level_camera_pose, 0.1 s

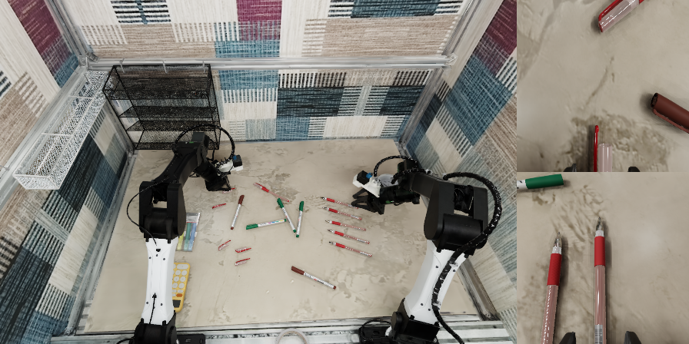R 328 834 544, -71 65 27, 36 2 93, 30. L -129 837 618, 48 87 12, 28 -3 -96, 31. Camera 880, -1 78 63, 100 1 0
R582708386429565527536502593030 L468709404548587512528497404031

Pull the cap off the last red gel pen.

R570699388428563530539500592031 L468698403549586513528499404031
